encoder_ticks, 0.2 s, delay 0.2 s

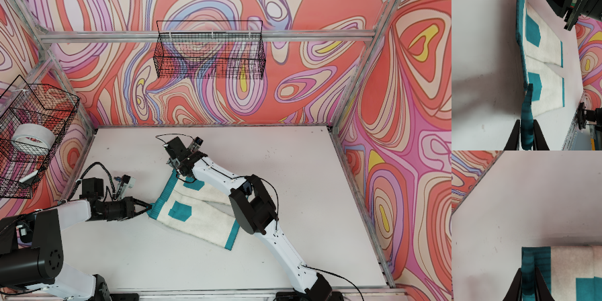R joints 45 148 129 -30 14 68, 494 122 67, 63 28 -73, -29 -78 -55, 11. L joints 10 89 37 -17 56 1, 292 218 71, 34 -78 -53, -20 -61 77, 12. Camera -123 -55 887, 63 0 -77, -1 -100 0
2554,3730,3517,1708,2207,2827,11,2161,3065,2464,1857,2681,2060,12

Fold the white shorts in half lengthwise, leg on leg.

2554,3730,3517,1708,2207,2827,40,2161,3065,2464,1857,2681,2059,40
